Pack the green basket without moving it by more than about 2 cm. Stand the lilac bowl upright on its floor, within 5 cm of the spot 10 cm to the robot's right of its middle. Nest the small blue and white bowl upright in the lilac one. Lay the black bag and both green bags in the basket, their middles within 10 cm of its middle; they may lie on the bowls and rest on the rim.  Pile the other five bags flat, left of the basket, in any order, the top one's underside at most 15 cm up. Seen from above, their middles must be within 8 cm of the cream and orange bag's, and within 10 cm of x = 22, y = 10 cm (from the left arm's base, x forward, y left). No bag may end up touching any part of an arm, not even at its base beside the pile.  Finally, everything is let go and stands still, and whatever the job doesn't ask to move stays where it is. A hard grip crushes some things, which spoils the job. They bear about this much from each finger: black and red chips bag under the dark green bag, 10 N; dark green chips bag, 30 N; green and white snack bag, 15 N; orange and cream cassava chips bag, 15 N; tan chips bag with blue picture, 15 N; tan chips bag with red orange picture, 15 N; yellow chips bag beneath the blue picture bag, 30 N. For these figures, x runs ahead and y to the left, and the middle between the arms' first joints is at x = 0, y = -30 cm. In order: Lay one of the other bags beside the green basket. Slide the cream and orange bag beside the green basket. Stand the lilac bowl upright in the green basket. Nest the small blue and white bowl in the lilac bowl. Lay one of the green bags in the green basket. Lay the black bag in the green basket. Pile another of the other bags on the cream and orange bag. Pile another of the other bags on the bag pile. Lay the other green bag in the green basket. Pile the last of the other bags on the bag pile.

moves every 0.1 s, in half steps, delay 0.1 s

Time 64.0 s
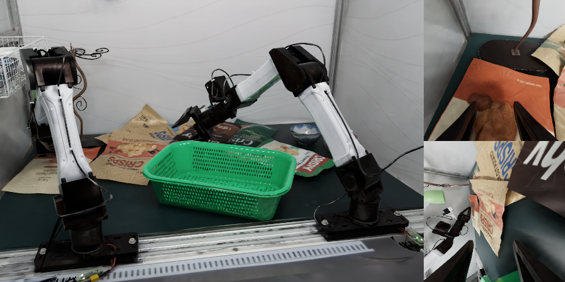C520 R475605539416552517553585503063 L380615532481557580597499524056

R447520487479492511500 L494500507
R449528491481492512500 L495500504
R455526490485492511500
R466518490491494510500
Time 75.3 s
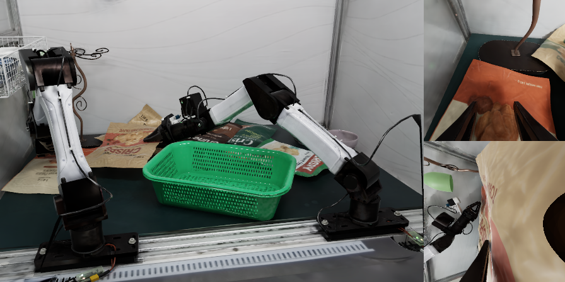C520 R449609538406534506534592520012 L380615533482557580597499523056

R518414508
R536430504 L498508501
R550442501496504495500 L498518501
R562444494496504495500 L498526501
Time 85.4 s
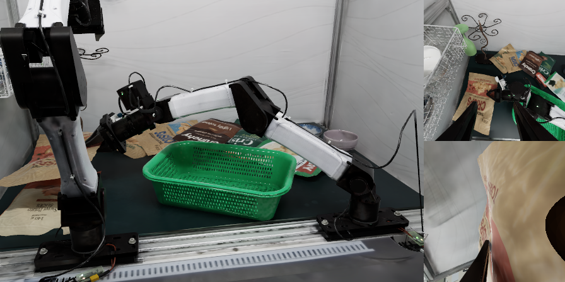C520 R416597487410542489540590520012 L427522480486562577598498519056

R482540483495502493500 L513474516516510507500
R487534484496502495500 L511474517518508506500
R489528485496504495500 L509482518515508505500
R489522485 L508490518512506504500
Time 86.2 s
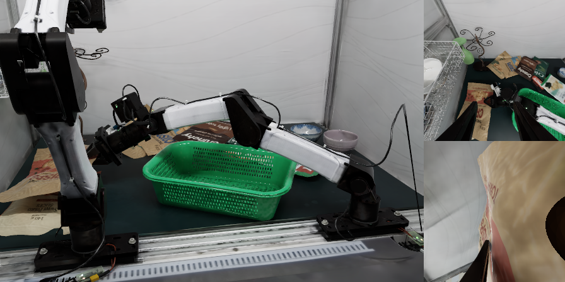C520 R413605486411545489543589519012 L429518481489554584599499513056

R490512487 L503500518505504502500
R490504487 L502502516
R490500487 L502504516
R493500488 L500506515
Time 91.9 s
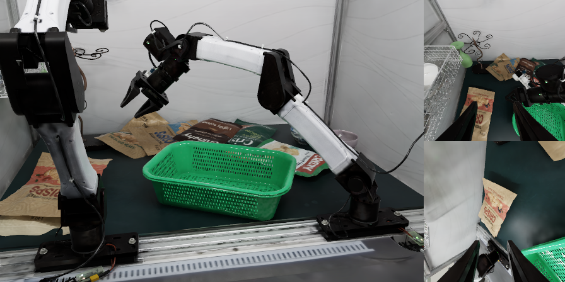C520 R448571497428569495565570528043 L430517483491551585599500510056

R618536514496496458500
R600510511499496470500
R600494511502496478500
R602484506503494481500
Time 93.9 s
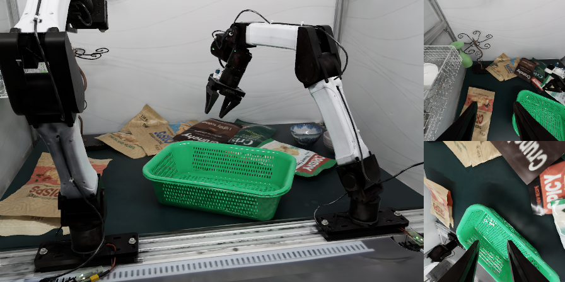C520 R506582519460592498587539531043 L430518483491551585599500510056

R606492495499492483500
R590490493498494486500
R591490490498494486500
R592492488498492484500
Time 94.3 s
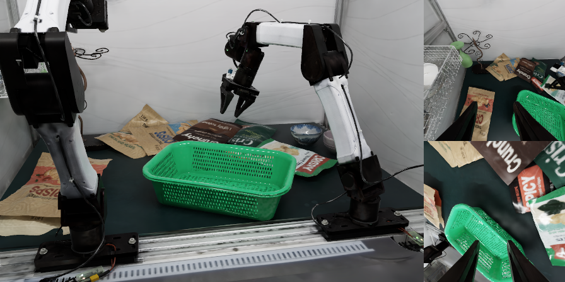C520 R518583523465594499589533532043 L430518483491551585599500510056

R604492490498492484500
R588490488497494486500
R589492485496494484500
R589492485498492484500
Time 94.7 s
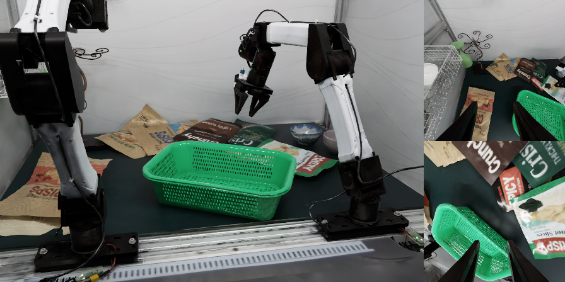C520 R529584527470595501590528532043 L430518483491551585599500510056

R601496487497492482500
R586494484496494484500
R586494484496494484500
R586498482496492484500
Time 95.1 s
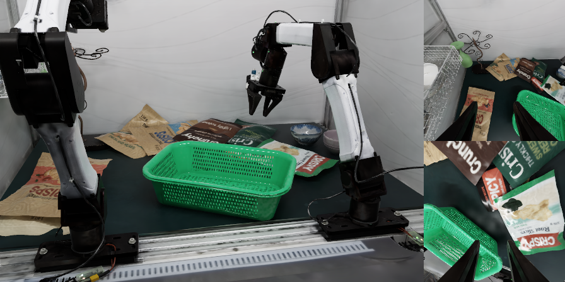C520 R541586532476597503592522533043 L430518483491551585599500510056

R595502484497492482500
R581500482496494484500
R580500484497492482500
R579502487497492482500
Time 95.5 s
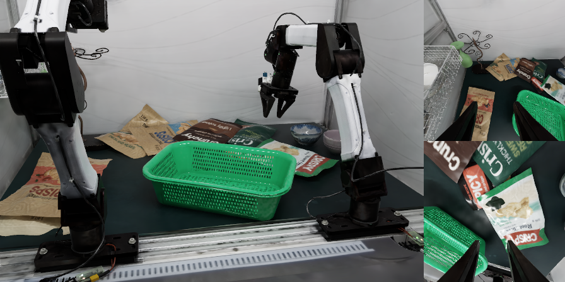C520 R553588535483598504593515534043 L430518483491551585599500510056

R591510489496492480500
R578510485495494483500
R577516488495494483500
R576522490494492481500
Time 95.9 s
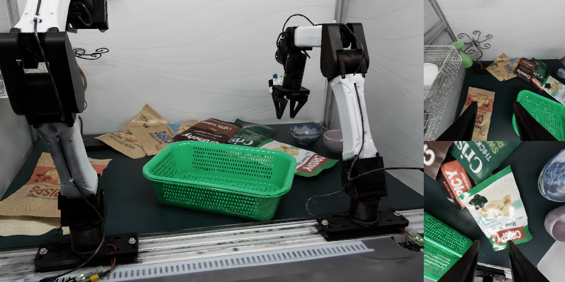C520 R564590538491599505593507535043 L430518483491551585599500510056

R585528495495492478500
R572524492494496481500
R572532492492496482500
R573538494492494480500
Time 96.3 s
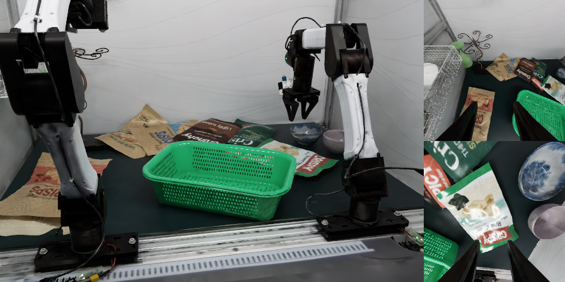C520 R575593541499600509593498536043 L430518483491551585599500510056

R585548495491494478500
R570542491490494480500
R570540493492494482500
R564536493492494482500
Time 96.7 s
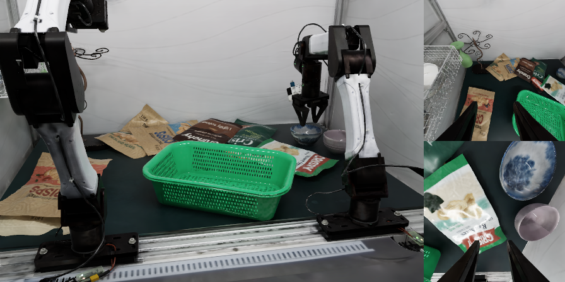C520 R585598545507599510592490537043 L430518483491551585599500510056

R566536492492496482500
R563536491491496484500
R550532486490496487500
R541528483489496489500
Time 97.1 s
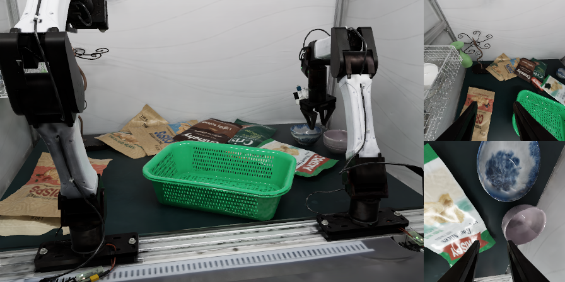C520 R594601548515598513591482537043 L430518483491551585599500510056

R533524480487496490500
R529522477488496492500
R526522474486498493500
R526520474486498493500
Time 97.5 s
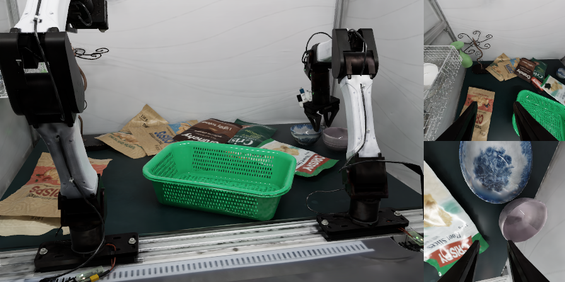C520 R598603550518597514590478538043 L430518483491551585599500510056

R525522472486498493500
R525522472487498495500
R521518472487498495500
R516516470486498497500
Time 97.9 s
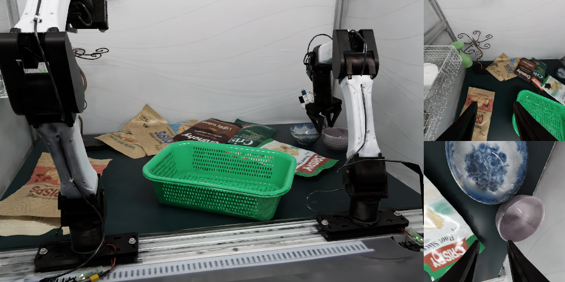C520 R601604551521597515589475538043 L430518483491551585599500510056

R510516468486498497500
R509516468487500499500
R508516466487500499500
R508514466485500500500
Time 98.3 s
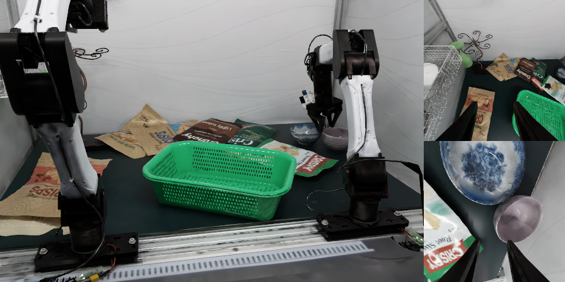C520 R601604551521596515589474538043 L430518483491551585599500510056

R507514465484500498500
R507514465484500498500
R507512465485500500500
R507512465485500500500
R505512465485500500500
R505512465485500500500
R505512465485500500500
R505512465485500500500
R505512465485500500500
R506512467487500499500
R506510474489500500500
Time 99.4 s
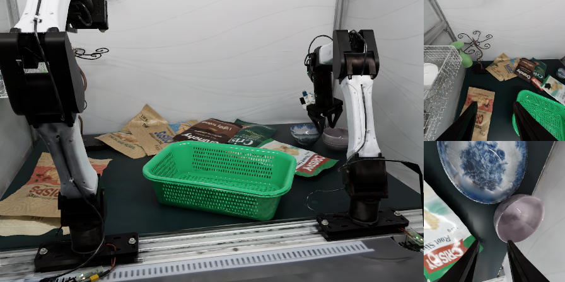C520 R602605550522597513589475538043 L430518483491551585599500510056

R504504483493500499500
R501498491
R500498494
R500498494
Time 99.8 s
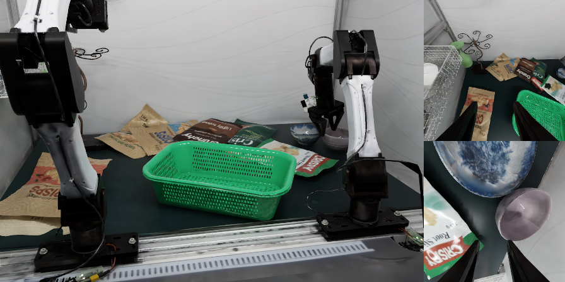C520 R602606548522597510589476539043 L430518483491551585599500510056

R500498494
R500498496
R500498496
R500498496
R500498494
R504502516
R509506537
R509506537
R510516528
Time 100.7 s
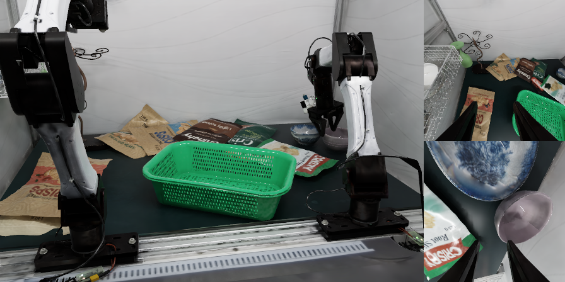C520 R603607549522597509589476539043 L430518483491551585599500510056

R506522515
R505524517
R506522519
R503518518
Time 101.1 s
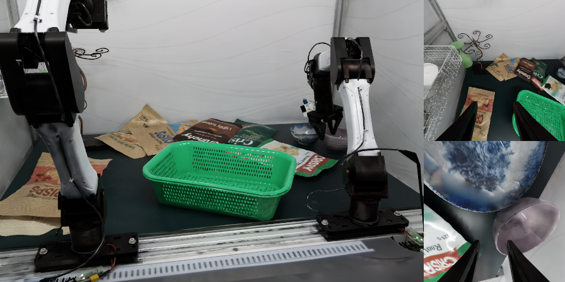C520 R604612552522597507589477540043 L430518483491551585599500510056

R504514516
R503514512
R501518508
R502522504
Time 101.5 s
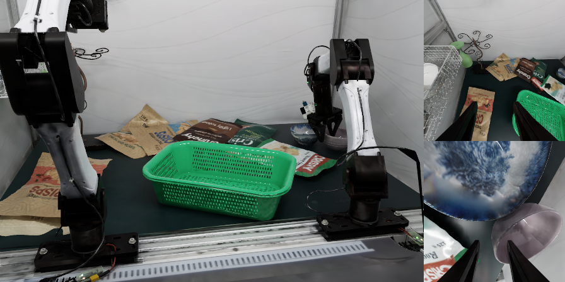C520 R604614554522597508589476539043 L430518483491551585599500510056

R502524504
R502518504
R502514504
R502508506
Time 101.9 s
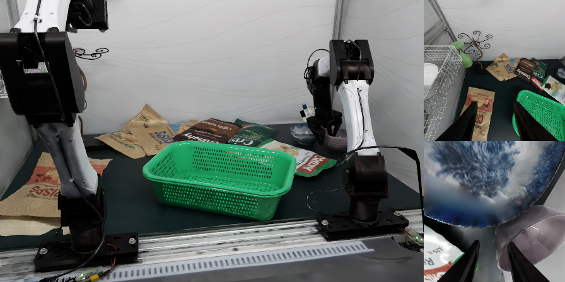C520 R604617554522597508589477539043 L430518483491551585599500510056

R502506504
R501504502
R501504502
R501506502
R501506502
R501504502
R503504501
R501504502
R501506502
R501504502
R501504502
R501504502
R501504502
R501504502
R501504502
R503504501
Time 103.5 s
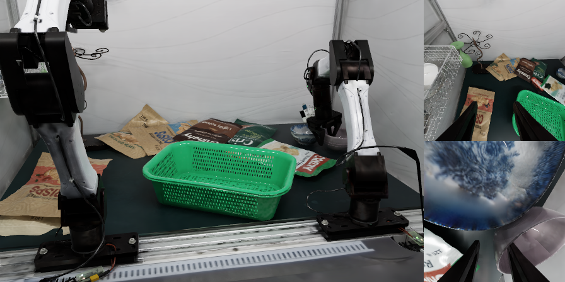C520 R604617554522597509589476539043 L430518483491551585599500510056

hold
hold
hold
R499502498500500500460
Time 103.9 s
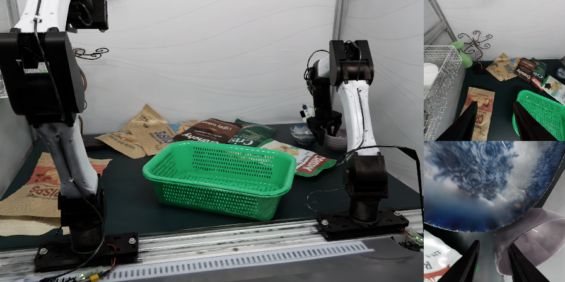C520 R604617554522597509589476539043 L430518483491551585599500510056

R499502498500500500460
R499500498500500500481
R497500497
R495500498
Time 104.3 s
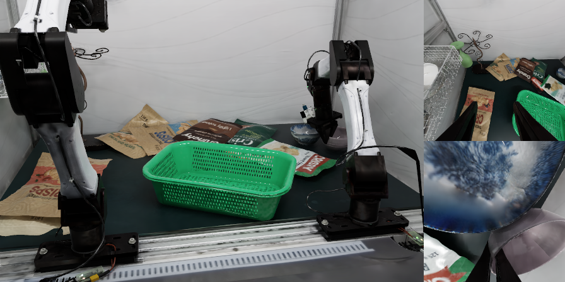C520 R605618554523597509589475539004 L430518483491551585599500510056

R495500498
R495500498
R495500498
R495500498
R495500498
R497500497
R497500497
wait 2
R497470497
R497440497
R486404477501496502497
R477372460504494500497
R469376439506492500497
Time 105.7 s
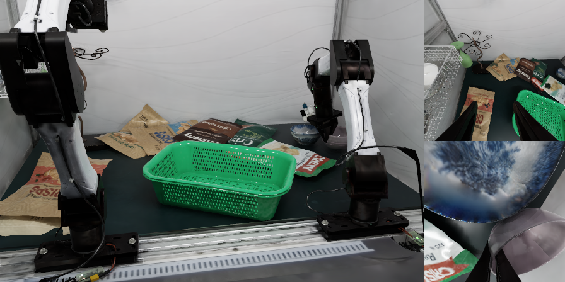C520 R604615552522597506589478540004 L430518483491551585599500510056

R463386426508492499497
R455410421508490499497
R464440444508492499497
R463450448508492499497
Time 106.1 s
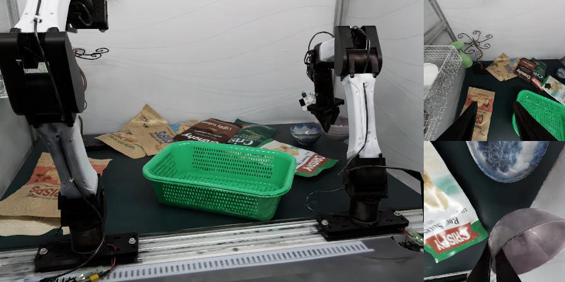C520 R599602540521598506587478544004 L430518483491551585599500510056

R464448450510494498497
R456442440513494499497
R464440459514496498497
R462442460514494498497
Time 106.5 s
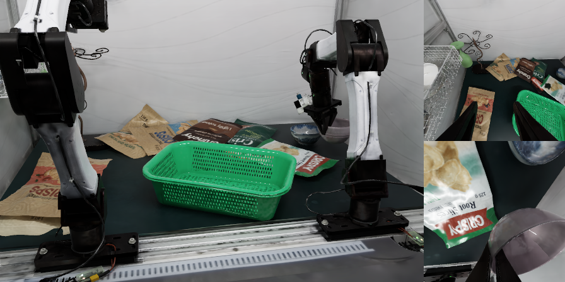C520 R593600529521598506585479549004 L430518483491551585599500510056

R458448457513494499497
R450452441510492498497
R459452454511494500497
R458450457513494499497
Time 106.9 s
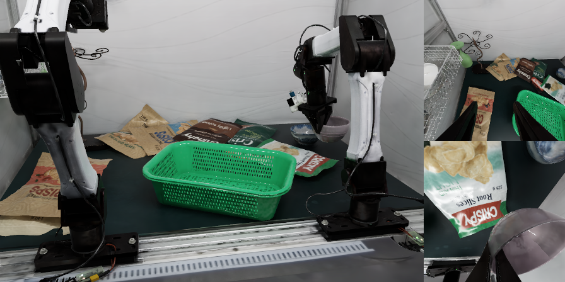C520 R586596521520598508582479553004 L430518483491551585599500510056

R455454454510494498497
R442456444508492499497
R455458454508494499497
R458460455510496498497
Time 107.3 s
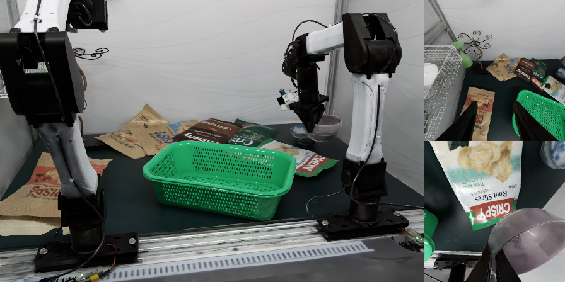C520 R577593513519598510578479559004 L430518483491551585599500510056

R455460454510494498497
R443460446510492498497
R456462457508494499497
R460462456508496499497
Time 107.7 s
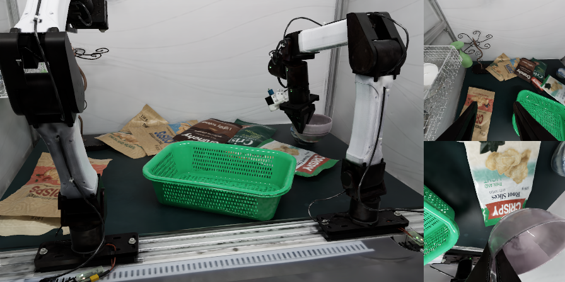C520 R567590505518598512574478564004 L430518483491551585599500510056

R457462453508496499497
R445460445510492498497
R456460456510494498497
R461458458511496500497
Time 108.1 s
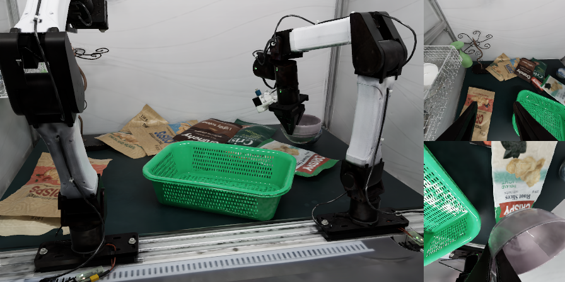C520 R558588497517598513569478569004 L430518483491551585599500510056

R459456458511498500497
R446452453512494502497
R455452464512496504497
R456456466512494504497
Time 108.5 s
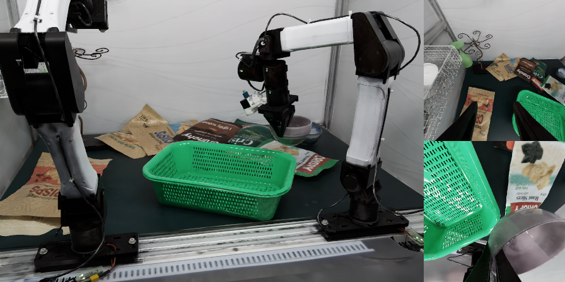C520 R549587489517597514564478574004 L430518483491551585599500510056

R454462461512492502497
R443464452512488502497
R452468463510490502497
R456482466509486501497
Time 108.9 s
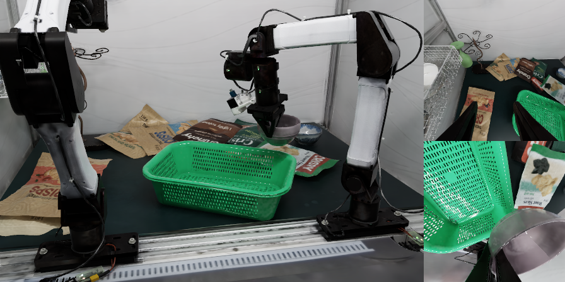C520 R540584481515597517557477579004 L430518483491551585599500510056

R454492463509480501497
R451496460509476501497
R448512459510468502497
R451528464508464503497
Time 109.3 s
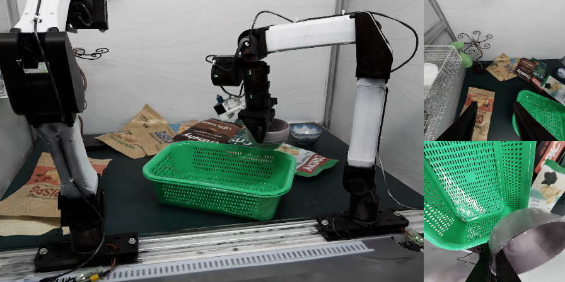C520 R533585473513597519546477586004 L430518483491551585599500510056

R465524478508472503497
R469536487508476503497
R469548493509478505497
R474540495509482505497
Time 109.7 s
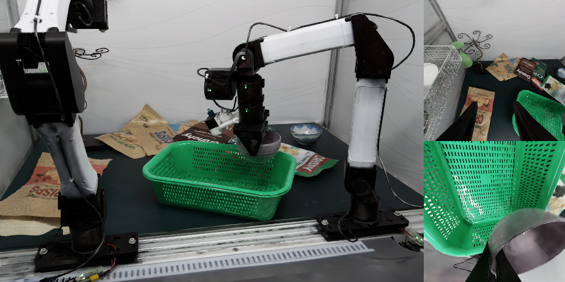C520 R529592468511597520534477591004 L430518483491551585599500510056

R475546502509486507497
R473548509510490509497
R478536509510492509497
R479536511509494507497
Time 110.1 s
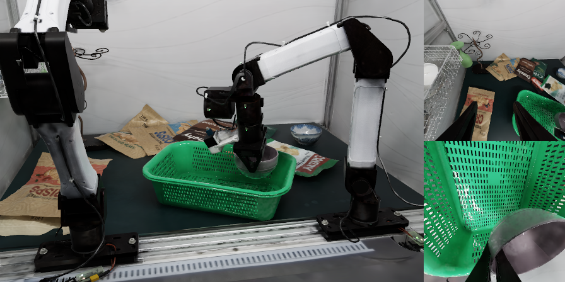C520 R529603466511597520529477593004 L430518483491551585599500510056

R475530513510496509497
R479534511509496507497
R483526511509496507497
R481518512509496507497
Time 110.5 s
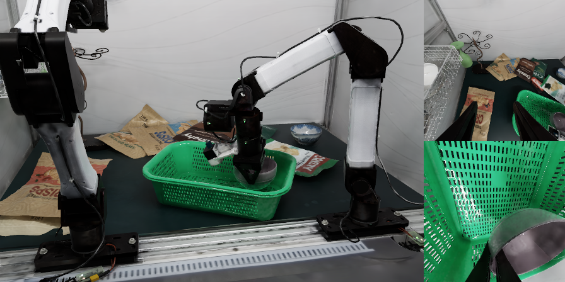C520 R528610466511597520528477593004 L430518483491551585599500510056

R480510510509496507497
R483508511509496505497
R487508510509496505497
R487508510510496502497
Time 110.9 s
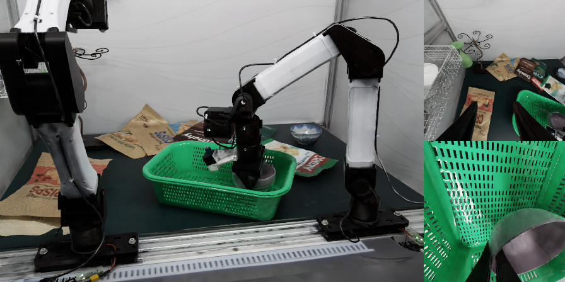C520 R528614466509597521529477593004 L430518483491551585599500510056

R487508510510498502497
R487506510510498502497
R489500509508498503497
R490500508508498503497
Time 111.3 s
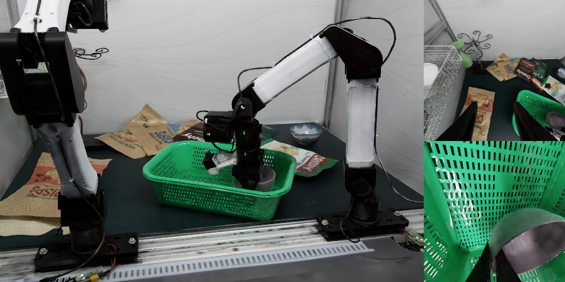C520 R527616466509597522528477593004 L430518483491551585599500510056

R490500508507498501497
R490500508508498503497
R490500508506498504497
R490500508506498504497
R490500508506498504497
R490500508506498504497
R490500508505498502519
R490500508505498502519
R490498508505498502514
R492494508505498502500
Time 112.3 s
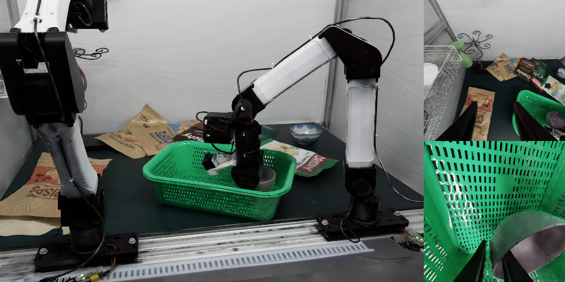C520 R527617466508597522528476593021 L430518483491551585599500510056

R494494507505498502500
R494494507
R495494504
R495494504
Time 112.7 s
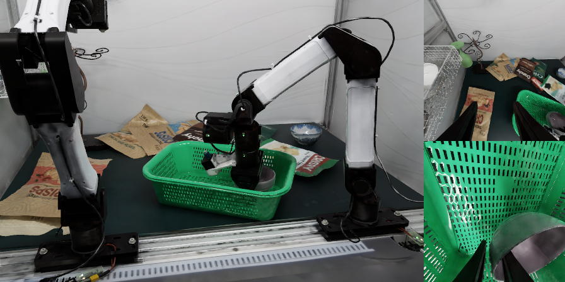C520 R526617467508597523528476593022 L430518483491551585599500510056

R495494504
R496494506
R496494506
R496494506
R497494503
R497494503
R497494503
R497494503
R497494503
R497494503
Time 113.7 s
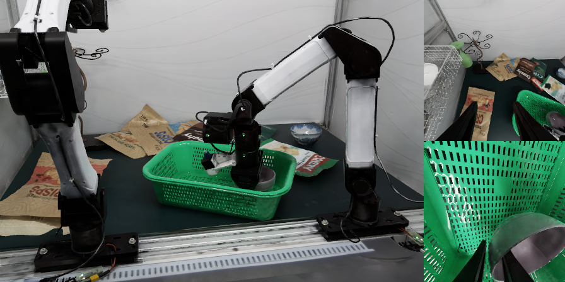C520 R526617467508597524527475593022 L430518483491551585599500510056

R496494502
R496494502
R496494500
R496494500
R496494500
R496496500
R496496500
R496496500
R496496500
R496494500
R496496500
R496496500
R496496500
R496464500
R496434500
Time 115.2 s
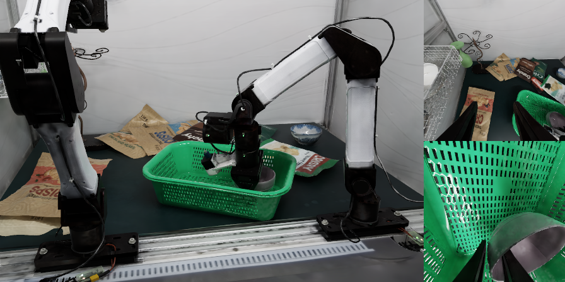C520 R527617467508597524527474593022 L430518483491551585599500510056

R499398524501500502520
R508378546500500500520
R525388581498500496511
R536406604497500493500
